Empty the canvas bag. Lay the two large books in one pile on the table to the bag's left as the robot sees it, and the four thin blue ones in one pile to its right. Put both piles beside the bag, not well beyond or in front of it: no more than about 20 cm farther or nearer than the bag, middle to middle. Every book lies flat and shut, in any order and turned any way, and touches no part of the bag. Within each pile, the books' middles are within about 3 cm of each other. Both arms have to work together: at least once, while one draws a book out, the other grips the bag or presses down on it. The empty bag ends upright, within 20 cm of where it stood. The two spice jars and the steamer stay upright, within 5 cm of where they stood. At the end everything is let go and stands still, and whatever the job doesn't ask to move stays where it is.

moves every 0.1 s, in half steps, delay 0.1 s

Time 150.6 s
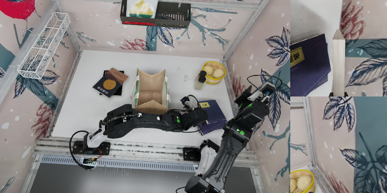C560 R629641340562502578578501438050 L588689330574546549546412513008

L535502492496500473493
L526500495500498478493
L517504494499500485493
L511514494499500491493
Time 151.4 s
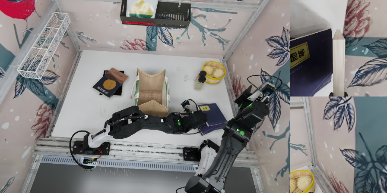C560 R629641340562502578578501438050 L590694330575544549543411514008

L513496494500500489493
L513496494500500489493
L513496494500500489493
L511496494500500489493
L509492493499500491493
L507490494500500494493
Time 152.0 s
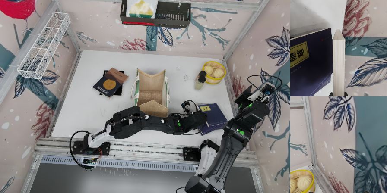C560 R629641340562502578578501438050 L591695330576543549541410514008

L505488498
L504490500
L504490500
L504490500
L504490500
L504490500
L504490500
L504490500
L503492499
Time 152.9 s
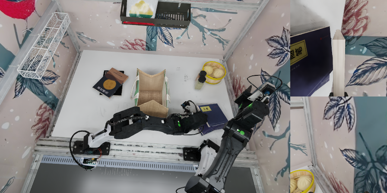C560 R629641340562502578578501438050 L591695330577542549540410514008

L503494499
L502494501
L502496501
L501496503
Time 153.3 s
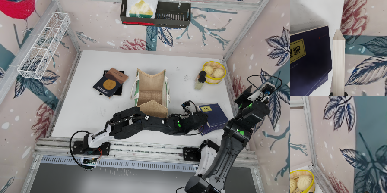C560 R629641340562502578578501438050 L591695329577541549540409514008

L501496503
L502496501
L501494503
L501496503
L501494503
L501496503
L498502499499500502493
L496510499499500504493
L493526497496500509514
L489542496494500515506
L481566493492500527518
L473588492490502537511
L469598490488502542524
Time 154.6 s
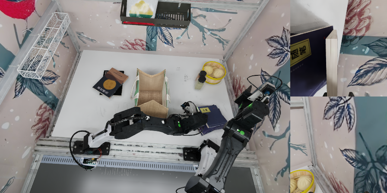C560 R629641340562502578578501438050 L590699329574546548544412517027

L466596489487502544516
L482580495490502537508
L499566504492500531500
L502534505496500516500
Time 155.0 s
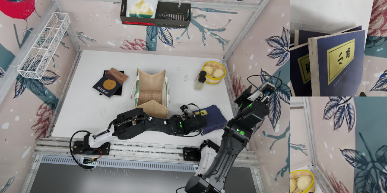C560 R629641340562502578578501438050 L590710328567558546556419520043

L493508506500498504500
L466504500
L448506495500498506500
L425494488502500518500
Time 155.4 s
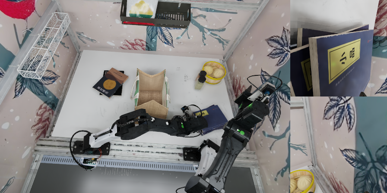C560 R629641340562502578578501438050 L589712328568557546555419520043

L410490484503502531500
L417452493514508536500
L428414509523514535500
L443374531532518528500
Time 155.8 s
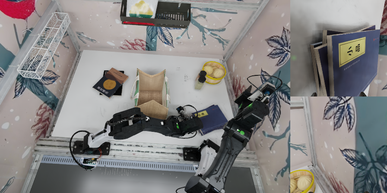C560 R629641340562502578578501438050 L580707326564562545563424516043

L447354548539520521500
L448348557534514511500
L445346569529508503500
L438342570521500491500
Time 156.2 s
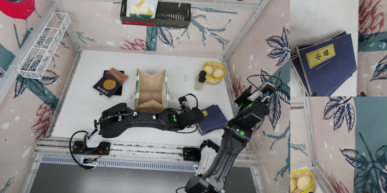C560 R629641340562502578578501438050 L576684332567555549564423499043

L435338567514496482500
L423338560506492472500
L412346556502490467500
L401366552499488465500
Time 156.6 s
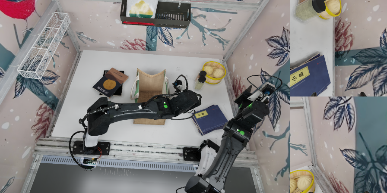C560 R629641340562502578578501438050 L567658343572540556550413498043

L398384548495488464500
L404406542493488467500
L412420534494490470500
L425438527496490477500
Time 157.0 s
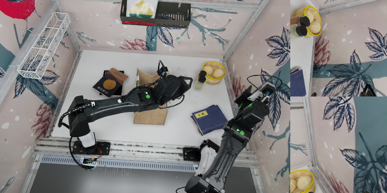C560 R629641340562502578578501438050 L552640352574526562532405502043

L434454520496492481500
L447474514497494490500
L458490509498496499500
L470498506
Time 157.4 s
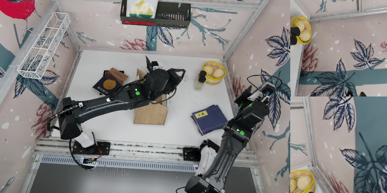C560 R629641340562502578578501438050 L545634355572520566524403503043

L478502500
L481506499
L481504499
L481504499
L481504499
L481506499
L481504499
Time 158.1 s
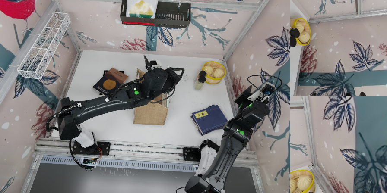C560 R629641340562502578578501438050 L544633355572520566523403503043

L484506498
L486508497
L488510498498502506500
L488510498498502506500
L488510498498500506500
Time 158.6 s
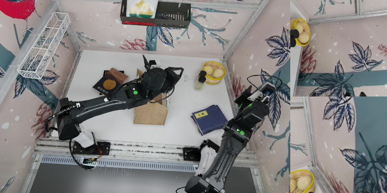C560 R629641340562502578578501438050 L544633355572519566523403503043

L488508498
L488508498
L488508498
L488508498
L490508498
L492506499
L496506500
